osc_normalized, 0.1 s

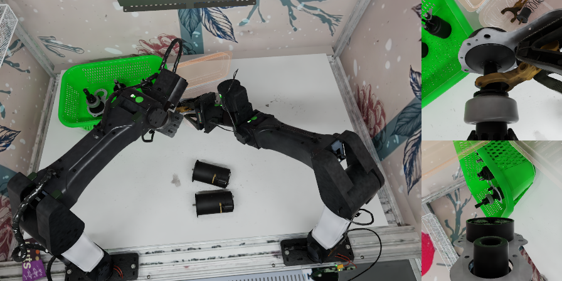R 404 37 177, 48 79 -38, -52 -9 -85, 39. L 365 102 195, 48 5 -88, -44 -85 -29, 26. Camera -43 -7 847, 45 -3 -89, -8 -100 -1

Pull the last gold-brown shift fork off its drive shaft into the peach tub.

[0.000, 0.000, 0.000, 0.000, 0.000, 0.000, 0.14, 0.000, 0.000, 0.000, 0.000, 0.000, 0.000, 1.00]
